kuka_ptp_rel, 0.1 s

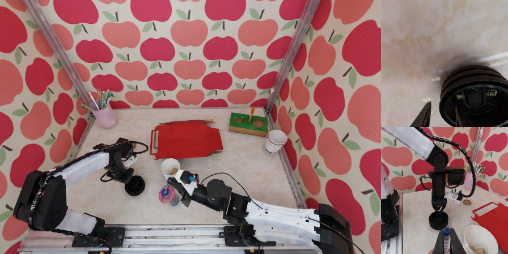R joints 68 49 20 25 3 -2, 137 -2 237, 43 90 -7, 90 -43 4, 6. L joints -17 85 51 -56 1 0, 222 232 51, 0 -1 -100, -31 -95 1, 29. Camera -139 -82 861, 65 1 -76, -1 -100 -2

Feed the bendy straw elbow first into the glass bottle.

R: PTP_REL {A1 0.03, A2 0.37, A3 -0.55, A4 1.60, A5 0.10, A6 -0.11}
R: GRIP(0.0)
L: GRIP(29.2)
